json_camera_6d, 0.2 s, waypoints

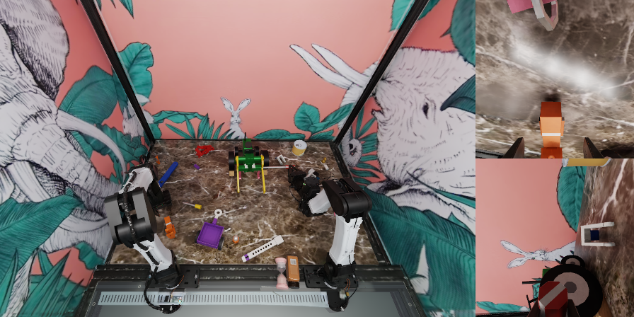R 270 48 988, -24 -69 68, -1 70 71, 17. L -325 236 853, 9 77 63, 90 -34 29, 46. Camera 880, 2 -63 -77
{"right": {"position": [0.270, 0.048, 0.988], "rotation": [0.972, -0.159, 0.175, -0.014, 0.703, 0.711], "gripper": 0.017}, "left": {"position": [-0.325, 0.236, 0.853], "rotation": [-0.436, -0.538, 0.722, 0.896, -0.335, 0.292], "gripper": 0.046}}

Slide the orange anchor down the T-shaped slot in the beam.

{"right": {"position": [0.270, 0.048, 0.988], "rotation": [0.972, -0.158, 0.175, -0.014, 0.703, 0.711], "gripper": 0.000}, "left": {"position": [-0.324, 0.242, 0.847], "rotation": [-0.426, -0.515, 0.744, 0.899, -0.333, 0.285], "gripper": 0.046}}
